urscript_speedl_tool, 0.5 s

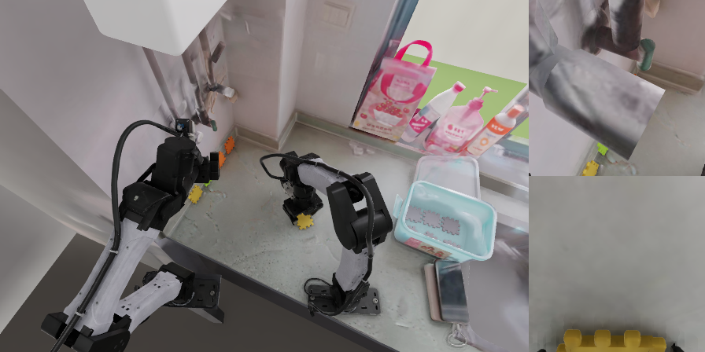R 121 913 377, 9 98 -17, 87 0 48, 64. L -174 625 424, 3 55 84, 100 0 -4, 92. Camera 928, 0 86 50, 100 0 0

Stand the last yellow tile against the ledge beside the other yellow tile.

speedl(in_tool([0.012, 0.000, -0.018, -0.01, 0.03, 0.00]), a=5) # right
rq_move(134) # right
speedl(in_tool([0.000, 0.000, 0.000, 0.00, 0.00, 0.00]), a=5) # left
rq_move(0) # left
